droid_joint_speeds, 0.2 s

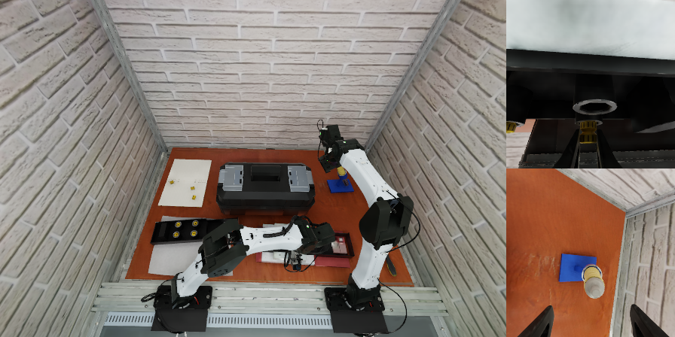R joints 12 111 109 -60 30 -14, 473 -291 222, 49 -40 -77, 17 -83 54, 67. L joints -73 123 98 -57 -32 105, 214 -90 84, 54 5 -84, -7 100 1, 15. Camera -118 60 895, 63 0 -78, 1 -100 1

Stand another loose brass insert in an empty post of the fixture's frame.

[0.00, 0.00, 0.00, 0.00, 0.00, 0.00, 0.29, 0.01, 0.00, -0.03, 0.03, 0.00, 0.01, 0.91]
